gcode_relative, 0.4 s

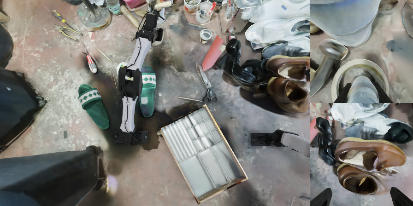R 281 -421 314, 47 1 -88, 2 -100 0, 92. L 612 239 50, 55 -13 -82, -23 -97 1, 35. Camera 71 157 1011, 12 9 -99, 1 -100 -9

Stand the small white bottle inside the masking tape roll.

T2 G91 G1 X-0.1 Y-0.1 Z-9.5 A0.0 B0.0 C0.0 S31.6
